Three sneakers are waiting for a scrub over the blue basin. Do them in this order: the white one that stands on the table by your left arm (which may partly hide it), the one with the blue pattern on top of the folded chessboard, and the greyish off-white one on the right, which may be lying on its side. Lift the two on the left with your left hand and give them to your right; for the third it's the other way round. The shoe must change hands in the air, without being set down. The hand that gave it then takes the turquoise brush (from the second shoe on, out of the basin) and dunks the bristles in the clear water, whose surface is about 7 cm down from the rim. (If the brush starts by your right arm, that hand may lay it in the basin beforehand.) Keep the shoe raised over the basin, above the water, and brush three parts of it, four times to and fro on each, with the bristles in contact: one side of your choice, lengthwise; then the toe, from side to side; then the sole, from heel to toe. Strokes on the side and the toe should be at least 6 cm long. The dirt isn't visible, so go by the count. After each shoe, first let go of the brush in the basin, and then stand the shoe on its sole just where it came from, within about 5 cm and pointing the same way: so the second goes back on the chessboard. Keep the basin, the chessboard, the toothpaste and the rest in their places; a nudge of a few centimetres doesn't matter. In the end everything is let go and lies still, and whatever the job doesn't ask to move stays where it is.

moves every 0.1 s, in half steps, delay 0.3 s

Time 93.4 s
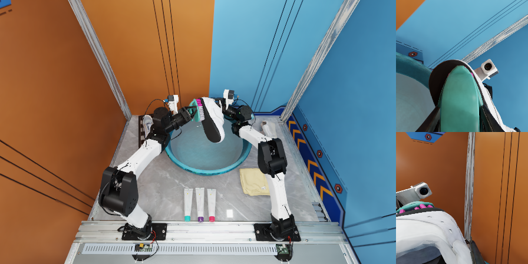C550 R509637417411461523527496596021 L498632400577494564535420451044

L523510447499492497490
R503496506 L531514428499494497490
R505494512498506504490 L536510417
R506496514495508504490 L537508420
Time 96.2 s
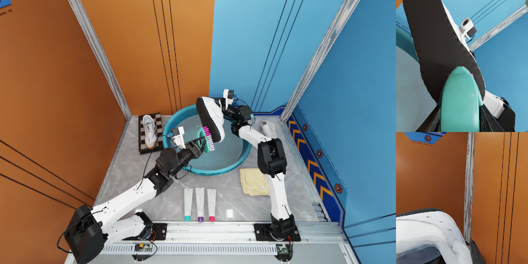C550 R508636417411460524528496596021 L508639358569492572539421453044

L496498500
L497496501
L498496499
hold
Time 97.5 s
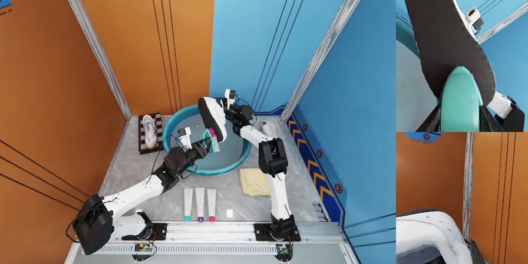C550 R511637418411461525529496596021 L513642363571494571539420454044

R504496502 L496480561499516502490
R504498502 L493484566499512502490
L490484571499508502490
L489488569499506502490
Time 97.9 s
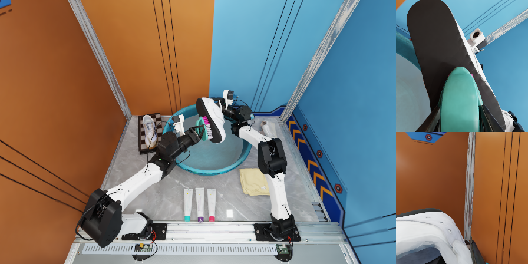C550 R508637417411461524528496596022 L506638377572493569537419453044

L486488571
L484488575
L485488573
L482484574500502500490
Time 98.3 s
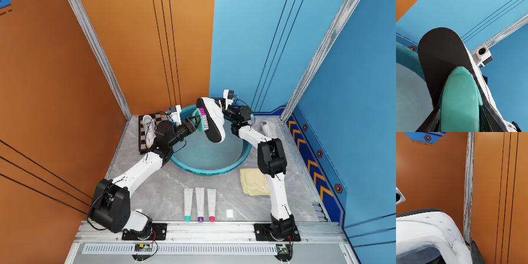C550 R508637417411460524528496596021 L502635388573493568536420453044

L478480572502498501490
R503498504 L478476569504496500490
R503498504 L500488522504494500490
R503498504 L525504474504494500490
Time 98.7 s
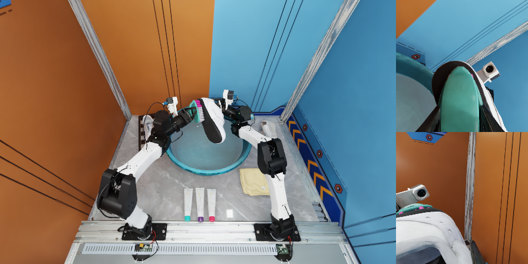C550 R508637416411461523527495596021 L497632399572493569537420453044

R503498504 L538512448504494500490
R503498504 L541506429507494499490
R503496504 L540496419510496498490
R502496505 L538496423510498498490
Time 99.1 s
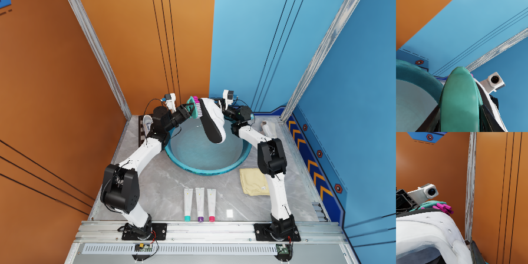C550 R508637416411461522526495596021 L497634400570494571538419456044

R500496504 L536498422509498500490
R500496504 L535500424509496500490
R500496504 L530500430509496500490
R500496504 L529500427509492500490
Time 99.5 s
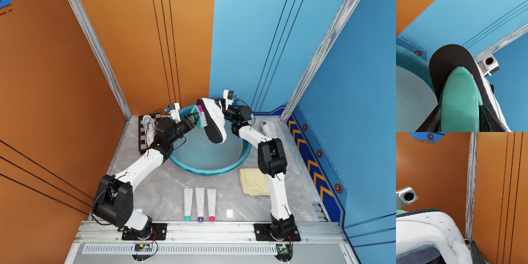C550 R508637416410461522526495596021 L502636388569493572538419456044

R501498503 L527500426512486499490
L524502427512484499490
L531506431510488498490
L538510441507492499490
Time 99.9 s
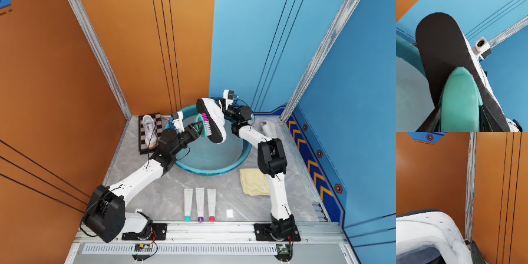C550 R508637416411461523527495596022 L507638375568493573539420455044

L543514443504496500490
L527508487499510502490
L510500528496524503490
L499496554493532505490
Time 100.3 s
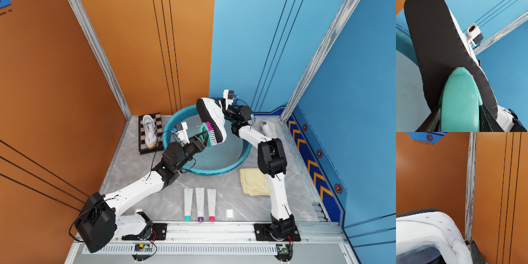C550 R508637416411461522526495596022 L512640365565490576541420455044

L495490570493528505490
R491502491502494496490 L494488569494522503490
R493502492502494496490 L496488559496518503490
R492502489502492496490 L493488562497512501490
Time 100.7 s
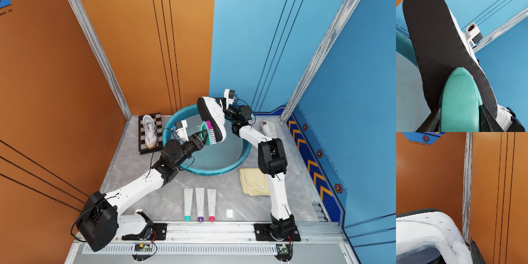C550 R510636418412460526530496595022 L509639372570492571538420454044

R493502487502492496490 L489488569499510502490
R493504487502492496490 L489490569499506502490
R494504490502494496490 L486490574496506503490
R497502492 L486490576496506503490
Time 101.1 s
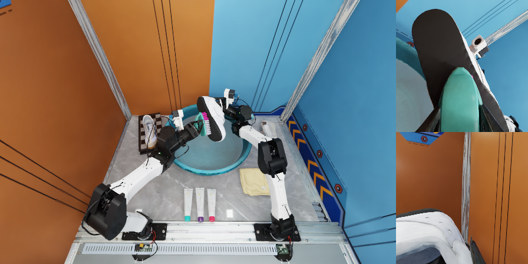C550 R509636418412460526530497595022 L505636382573492568536420453044

R498502495 L487490572497506501490
L482490574499502502490
L480488573502498501490
L479484570
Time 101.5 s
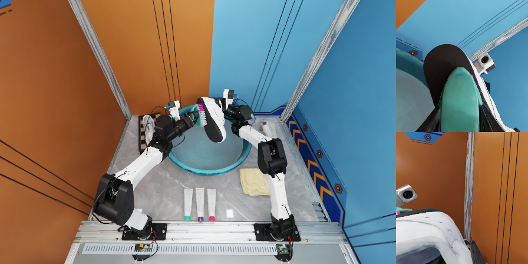C550 R509636417411461523527496596022 L500633394573492568536420453044

R503500504 L501494523503496499490
R504500505 L525506474503496499490
R507502508 L537512447503494499490
R507500508 L543512425
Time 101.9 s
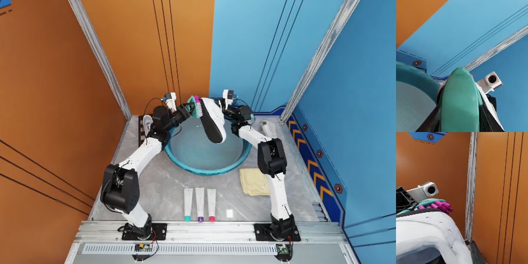C550 R508636415410461522526494597022 L495630404571492570537420453044

R507500508 L545508417
R504500509 L543508421
R504500509 L540506422506500501490
R503500508 L538506423506498501490
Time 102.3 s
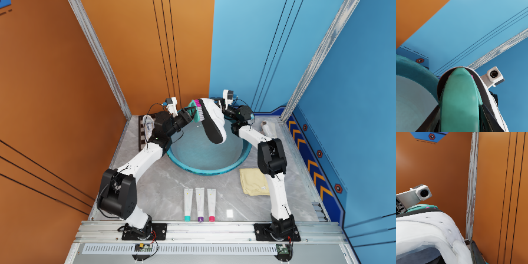C550 R508636415410462521525494597022 L499634395568493572539419455044

R503500508 L536506426506496501490
R502500505 L532504424509492500490
R500502504 L531504424512488499490
R500502504 L526504428512486499490
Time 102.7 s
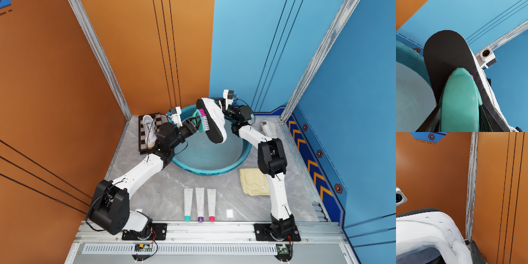C550 R508636416410461522526494596022 L505637382569493572539419455044

R500502504 L527504435510486498490
L525502448508486497490
L523504456507486499490
L521506464505488498490
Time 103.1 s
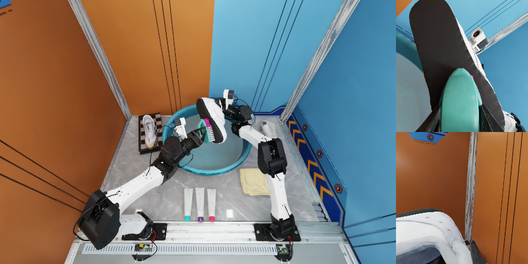C550 R509636416411461522527495596022 L510639369567491574540420455044

L520506470504492500490
L515504481504494500490
L504502484
L498500483504502502490
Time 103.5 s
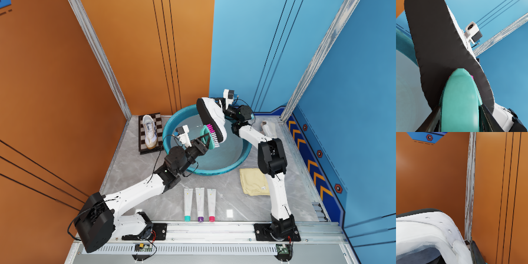C550 R509636416411461523527495596022 L513640363562489578541420456044

L493498483503504504490
L490492484503506504490
R502502496 L492494485501506503490
R502502496 L491500486500506504490
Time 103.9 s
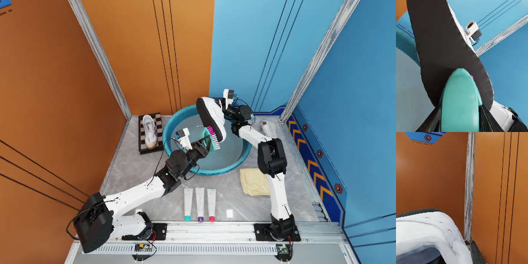C550 R508636417411461524528497596022 L512641361562489578542420456044

R502502496 L495508493499504506490
L497510496497504505490
L503510499
L503510499
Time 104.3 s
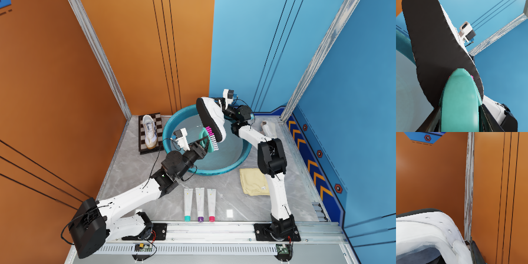C550 R508636417411461524528496596022 L510638358564488576540421454044

L503506499
L503504499
hold
hold
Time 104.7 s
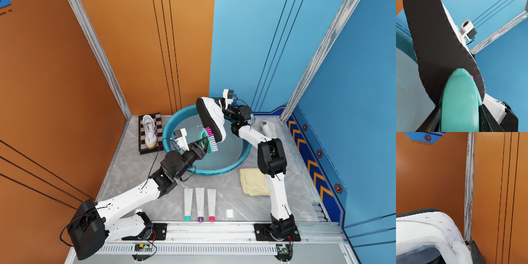C550 R508636417411461524527496596022 L511639358565489576540421454044

hold
hold
hold
hold
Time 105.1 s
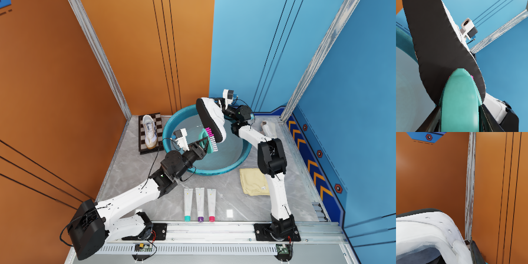C550 R508636416411461523527496596022 L511639358565490575541421454044

R502500501 L489500494
R504500500 L478500491501500503490
R521500499502508492490 L461510498495502518490
R538498497504514484490 L449518507493504530490
R552492495507520479490 L458536521489508544490
